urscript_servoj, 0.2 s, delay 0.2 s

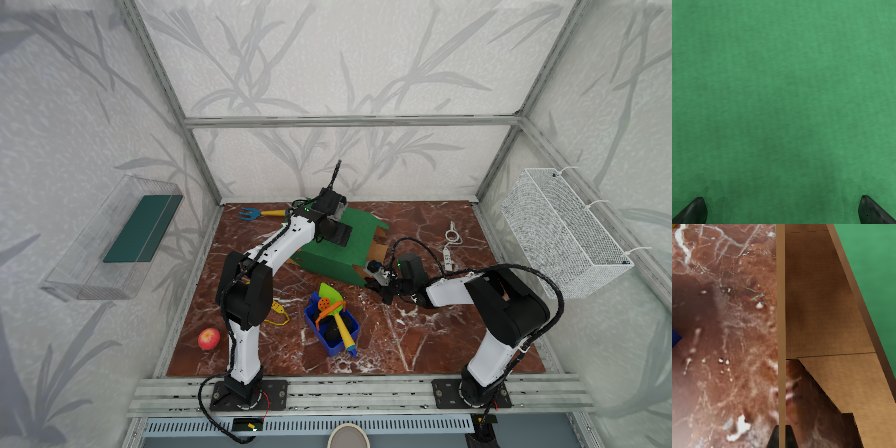R joints 27 101 37 22 -32 -25, 311 -44 36, 32 76 -56, 92 -40 -2, 3. L joints -28 112 96 -40 0 -1, 449 64 152, 49 -27 -83, -46 -89 2, 83. Camera -133 63 882, 65 0 -76, -1 -100 -1
servoj([0.4638, 1.7643, 0.6484, 0.3814, -0.5552, -0.4330]) # right
rq_move(248) # right
servoj([-0.4949, 1.9545, 1.6722, -0.6907, 0.0074, -0.0133]) # left
rq_move(28) # left

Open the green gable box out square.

servoj([0.4639, 1.7643, 0.6479, 0.3825, -0.5548, -0.4343]) # right
rq_move(255) # right
servoj([-0.5076, 1.9743, 1.6464, -0.6251, -0.0308, -0.0383]) # left
rq_move(24) # left
